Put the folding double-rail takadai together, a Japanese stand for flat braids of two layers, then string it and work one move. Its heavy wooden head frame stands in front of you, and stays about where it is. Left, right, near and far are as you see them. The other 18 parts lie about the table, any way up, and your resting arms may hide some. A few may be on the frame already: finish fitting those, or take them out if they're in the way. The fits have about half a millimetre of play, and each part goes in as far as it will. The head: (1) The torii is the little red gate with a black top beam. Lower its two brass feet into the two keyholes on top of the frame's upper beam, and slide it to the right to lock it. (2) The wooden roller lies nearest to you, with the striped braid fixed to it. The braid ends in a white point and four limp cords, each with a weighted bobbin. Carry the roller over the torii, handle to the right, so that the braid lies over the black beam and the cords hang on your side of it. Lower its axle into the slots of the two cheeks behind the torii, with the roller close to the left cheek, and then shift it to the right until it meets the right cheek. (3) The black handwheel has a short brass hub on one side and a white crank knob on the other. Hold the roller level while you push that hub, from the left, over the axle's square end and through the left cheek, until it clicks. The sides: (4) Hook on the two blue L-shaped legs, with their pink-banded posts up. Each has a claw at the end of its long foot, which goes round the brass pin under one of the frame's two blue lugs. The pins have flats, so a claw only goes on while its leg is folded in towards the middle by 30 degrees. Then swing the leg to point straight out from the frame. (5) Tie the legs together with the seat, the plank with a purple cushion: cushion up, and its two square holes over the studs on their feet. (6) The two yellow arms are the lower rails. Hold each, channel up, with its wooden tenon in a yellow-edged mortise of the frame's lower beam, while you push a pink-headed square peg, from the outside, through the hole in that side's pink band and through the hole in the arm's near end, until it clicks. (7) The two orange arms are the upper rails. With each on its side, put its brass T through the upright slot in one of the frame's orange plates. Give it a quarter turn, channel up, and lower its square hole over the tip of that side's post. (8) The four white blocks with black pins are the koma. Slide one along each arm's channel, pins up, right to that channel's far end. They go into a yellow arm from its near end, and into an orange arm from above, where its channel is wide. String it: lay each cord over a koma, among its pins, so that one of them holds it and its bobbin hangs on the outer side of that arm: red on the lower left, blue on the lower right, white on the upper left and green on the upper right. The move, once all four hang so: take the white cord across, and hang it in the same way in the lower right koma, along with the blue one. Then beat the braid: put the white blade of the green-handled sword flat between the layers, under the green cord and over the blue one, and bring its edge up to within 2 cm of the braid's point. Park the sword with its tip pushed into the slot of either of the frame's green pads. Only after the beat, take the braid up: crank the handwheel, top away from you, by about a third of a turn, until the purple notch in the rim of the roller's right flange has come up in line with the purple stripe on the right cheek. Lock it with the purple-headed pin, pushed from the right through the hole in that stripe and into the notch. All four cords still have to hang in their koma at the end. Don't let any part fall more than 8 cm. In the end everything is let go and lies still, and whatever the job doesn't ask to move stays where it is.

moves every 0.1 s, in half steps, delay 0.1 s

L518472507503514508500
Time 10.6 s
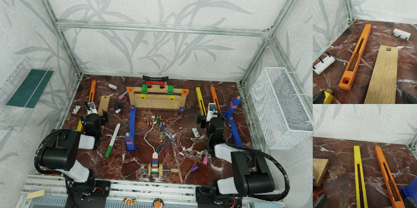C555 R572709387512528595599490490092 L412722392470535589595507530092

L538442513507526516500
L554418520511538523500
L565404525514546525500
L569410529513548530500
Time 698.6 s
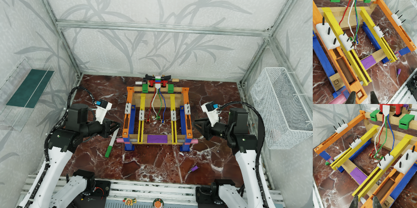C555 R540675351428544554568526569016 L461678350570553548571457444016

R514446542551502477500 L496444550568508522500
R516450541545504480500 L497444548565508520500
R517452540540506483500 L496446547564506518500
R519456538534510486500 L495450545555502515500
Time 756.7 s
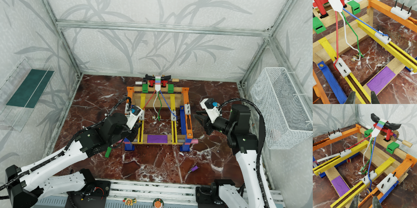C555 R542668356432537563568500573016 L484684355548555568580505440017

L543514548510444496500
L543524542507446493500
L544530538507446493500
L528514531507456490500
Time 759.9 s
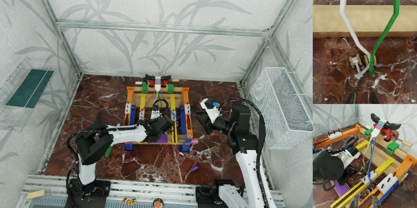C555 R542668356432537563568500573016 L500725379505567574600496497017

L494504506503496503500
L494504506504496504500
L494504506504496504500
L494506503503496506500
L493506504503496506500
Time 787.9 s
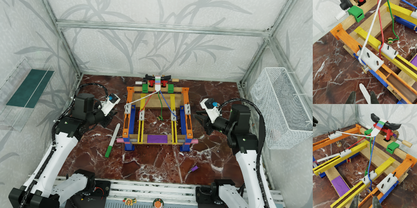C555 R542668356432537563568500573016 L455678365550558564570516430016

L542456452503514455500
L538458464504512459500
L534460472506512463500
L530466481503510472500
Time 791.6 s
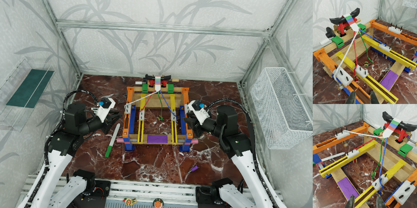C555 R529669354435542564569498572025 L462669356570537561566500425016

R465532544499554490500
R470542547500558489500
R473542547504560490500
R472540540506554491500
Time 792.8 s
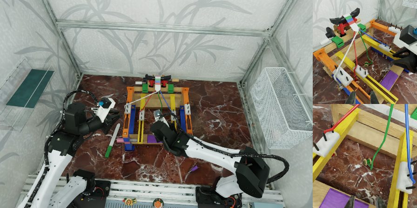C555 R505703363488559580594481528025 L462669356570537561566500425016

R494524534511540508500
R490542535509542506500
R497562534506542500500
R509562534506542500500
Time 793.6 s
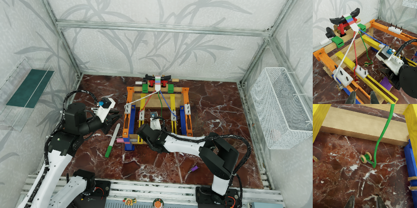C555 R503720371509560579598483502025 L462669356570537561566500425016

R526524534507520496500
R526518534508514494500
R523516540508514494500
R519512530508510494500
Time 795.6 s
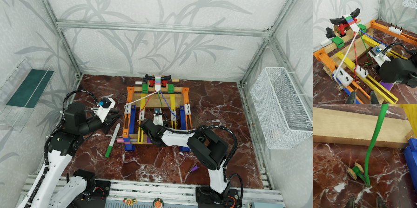C555 R508728381516558580598483493025 L462668356570537561566500425016

R507506504501504493500
R507502504501502493500
R507502504501504493500
R509502506503504494500
R507502504503504494500
R508502503501504493500
R510504504501504493500
R510504504501504493500
R509504506501504493500
R507502504501504493500
R508502503501504493500
R508502503501502493500
R510502504501504493500
R510504504501504493500
R510504504501504493500
R510504504501504493500
R510502504501504493500
R510502504501504493500
R508502503501502493500
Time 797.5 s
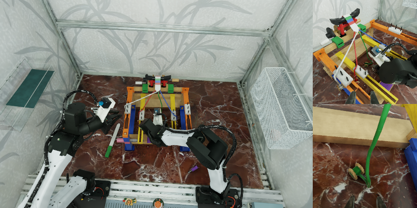C555 R507729382516558580598483493025 L462668356570537561566500425016

R508500503503502494500
R508500503501504496500
R510500504501504496500
R508500503501504496500
R508500503503504494500
R508500503503502494500
R508500503503502494500
R508500503501502496500
R508500503501504496500
R508500503501504496500
R511508514503504494500
R513514524503504494500
R513516527503504494500
R510512527
R503506525
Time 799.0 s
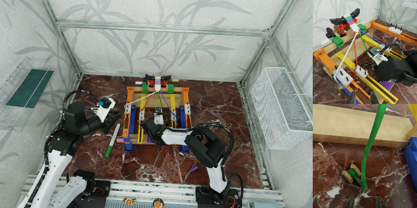C555 R510732384519558579598480491025 L462668356570537561566500425016

R500504525
R500504520
R501506518
R499506518
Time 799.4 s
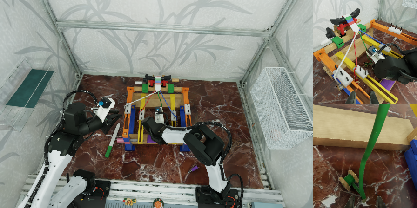C555 R510733387519558579598480491025 L462668356570537561566500425016

R500508520
R499508518
R499504513
R499500510
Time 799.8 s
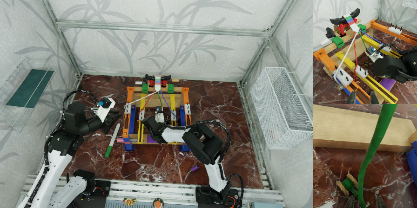C555 R511734388519558579598480491025 L462668356570537561566500425016

R497498508503500500495
R499498507503500500495
R499498507503500500494
R500500506503500500494
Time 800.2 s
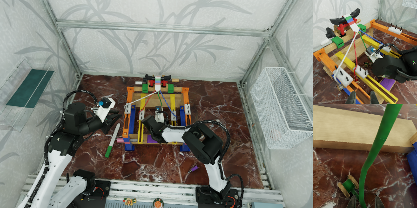C555 R510734389519557580598481491020 L462668356570537561566500425016

R500500506501500499494
R500500506501500499494
R501502504501500499495
R501502504501500499495
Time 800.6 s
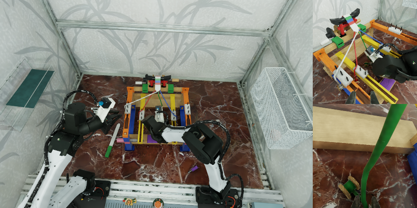C555 R510734389519557580598481491011 L462668356570537561566500425016

R501502504501500499495
R501502504501500499495
R503502503501500499495
R503502503
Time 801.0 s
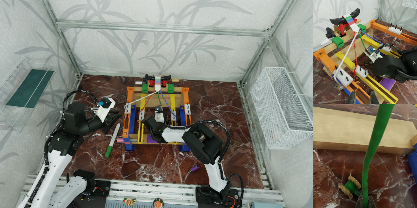C555 R510734389518557580598481491004 L462668356570537561566500425016

R503502503
R503502503
R503502503501502499507
R503502503
R503502503
R503502503
R503502503
R503502503
R503502503
R504502501
R504502501
R506502500
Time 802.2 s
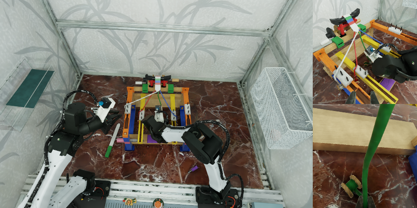C555 R510734389518557581598481491004 L462668356570537561566500425016

R506502500
R504502499
R504502499
R504502499
R504502499
R504502499
R504502499
R504502499
R503502497
R503502497
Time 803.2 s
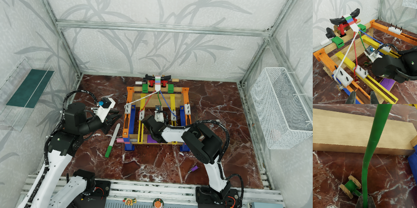C555 R510734390519556581598481491004 L462668356570537561566500425016

R503502497
R503502497
R503502497
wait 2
R499490482499500499509
R496480465
R493468453
R486458441
R487448436
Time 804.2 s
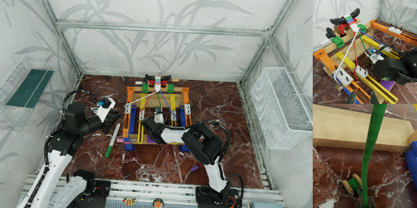C555 R510733386520557580597478491005 L462668356570537561566500425016

R491440441503502506500
R494430446504504507500
R496424448504504507500
R498406462503500508500
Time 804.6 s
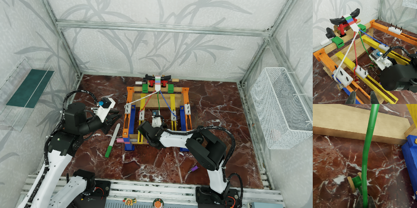C555 R507727376519559579597477493005 L462668356570537561566500425016

R498390476501496510500
R499372490501492513500
R496368493499488513500
R494374492496486510500
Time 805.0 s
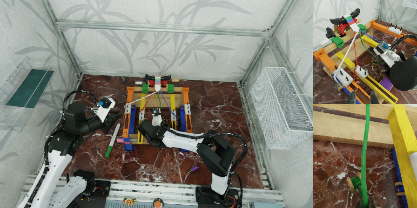C555 R507715374517559579598479495005 L462668356570537561566500425016

R494382489493482507500
R503388492490480507500
R510388496489476506500
R518386504489472506500
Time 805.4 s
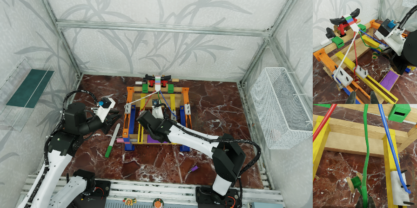C555 R507697374510561579598481503005 L462668356570537561566500425016

R518386510489466506500
R523390511489462503500
R523394511489458503500
R534408508490452501500
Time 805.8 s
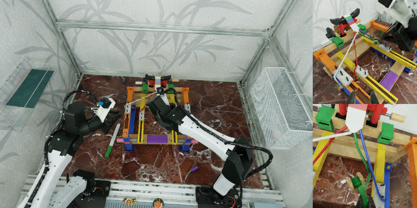C555 R512682379501565576597481515005 L462668356570537561566500425016

R547422507492446503500
R533442496494454503500
R534448494499452504500
R533452496501448504500
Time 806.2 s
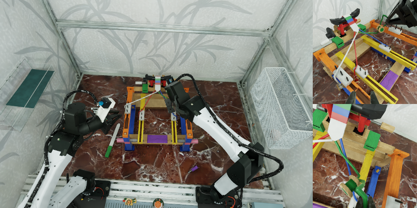C555 R522676382491571570593480531005 L462668356570537561566500425016

R523456494503456506500
R531458494504460507500
R524464487504456507500
R530468484504456507500
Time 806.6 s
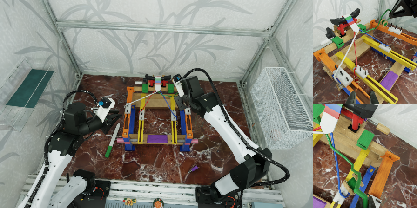C555 R531675384482573566587480545005 L462668356570537561566500425016

R534470483507462507500
R524474476509462506500
R517476474510464507500
R518478476509466508500
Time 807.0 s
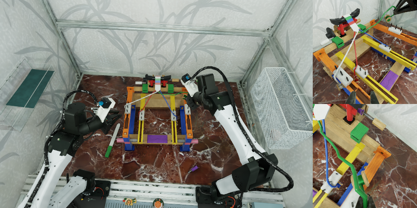C555 R540675384476573563581480555005 L462668356570537561566500425016

R521476479509468508500
R517482477510470507500
R510490476510470507500
R500502475510476507500
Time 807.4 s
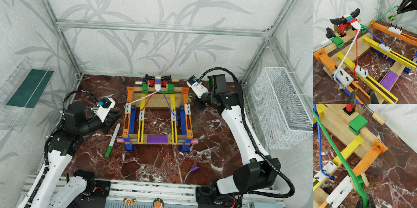C555 R547677383470574560576480562005 L462668356570537561566500425016

R494506477511482508500
R490510482514488508500
R491506489517492508500
R491504494518494510500
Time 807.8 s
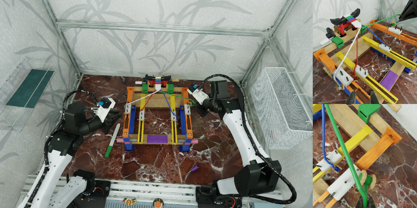C555 R547685379467576556572482567005 L462668356570537561566500425016

R494506497517494508500
R496506499517496508500
R497502500516496507500
R497496500516498507500
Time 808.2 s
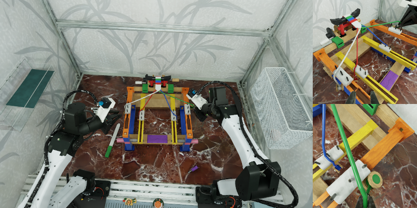C555 R547691378465574557571482568005 L462668356570537561566500425016

R499486501514498506500
R499486499513498507500
R499488499511498506500
R499492499511498506500
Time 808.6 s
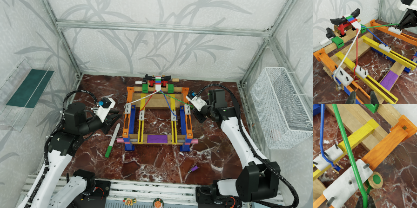C555 R546693378464573558571481567005 L462668356570537561566500425016

R499494499509498506500
R499496499509500506500
R499492496509500506500
R499488496509500506500
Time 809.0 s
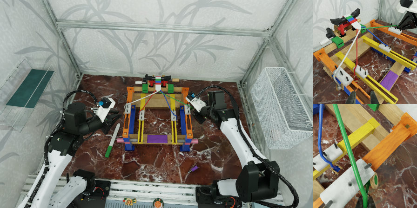C555 R546696379464573559571481567005 L462668356570537561566500425016

R500484494507500504500
R500482494507500504500
R500482494507500504500
R500482494507500504500
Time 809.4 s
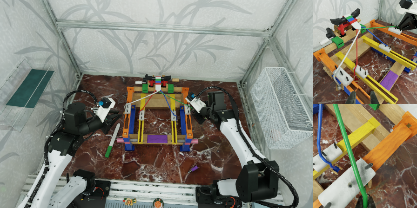C555 R546696379464572559571480567005 L462668356570537561566500425016

R500482494507500504500
R500482494507500504500
R500482494507500504500
R500486497
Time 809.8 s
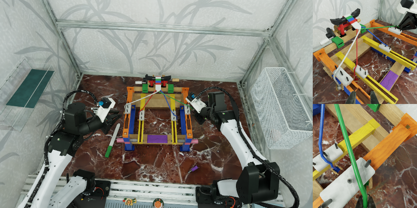C555 R546695378463571560571480567005 L462668356570537561566500425016

R500492500
R501496501
hold
hold
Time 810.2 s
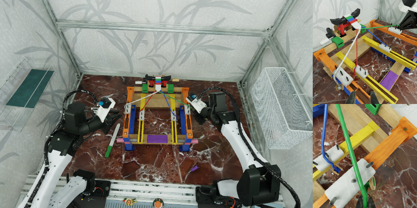C555 R546694378463570561571479567005 L462668356570537561566500425016

R500498503500500503514
R501498501500500503511
R497498500500500503506
R490498499
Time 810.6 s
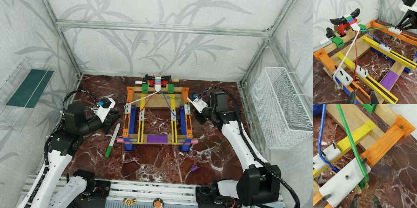C555 R548694378464570562572479566016 L462668356570537561566500425016

R490498499
R489498500
R487498499
R487498499
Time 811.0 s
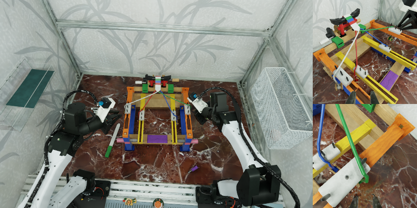C555 R548694378465570562572479566016 L462668356570537561566500425016

R499478482
R508458466
R518440450
R518430445500494503500
